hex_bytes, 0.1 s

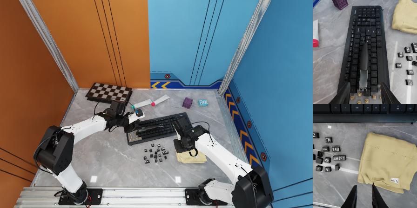R 137 772 339, -5 97 24, 97 -1 24, 24. L -98 768 476, 70 67 24, 26 7 -96, 48. Camera 885, 0 77 64, 100 0 0

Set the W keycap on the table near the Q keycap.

800800800800800800C0D7EB8067DE7F88068027E8
